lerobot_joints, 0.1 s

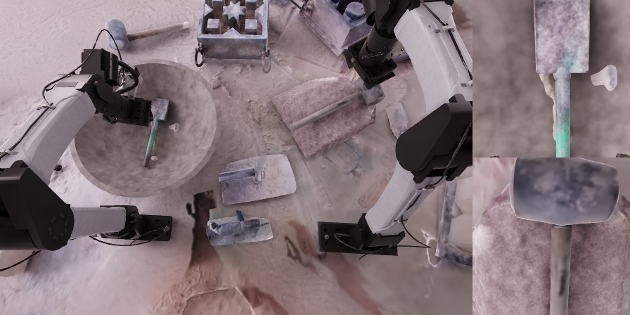R joints 7 120 115 -81 10 68, 418 -287 192, 9 -16 -98, -88 -48 0, 72. L joints 3 86 60 -50 2 7, 306 321 131, 24 -2 -97, -7 -100 0, 67. Camera 19 12 762, 27 3 -96, 5 -100 -2
{"right_j1.pos": 7.1, "right_j2.pos": 119.7, "right_j3.pos": 115.1, "right_j4.pos": -81.1, "right_j5.pos": 10.0, "right_j6.pos": 67.8, "right_grip.pos": 78, "left_j1.pos": 3.0, "left_j2.pos": 86.0, "left_j3.pos": 59.8, "left_j4.pos": -49.8, "left_j5.pos": 1.9, "left_j6.pos": 7.1, "left_grip.pos": 73}

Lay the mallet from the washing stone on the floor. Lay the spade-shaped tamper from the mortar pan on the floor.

{"right_j1.pos": 5.9, "right_j2.pos": 118.6, "right_j3.pos": 105.1, "right_j4.pos": -73.7, "right_j5.pos": 10.0, "right_j6.pos": 67.0, "right_grip.pos": 77, "left_j1.pos": 2.3, "left_j2.pos": 89.2, "left_j3.pos": 54.8, "left_j4.pos": -42.7, "left_j5.pos": 1.9, "left_j6.pos": 6.8, "left_grip.pos": 72}
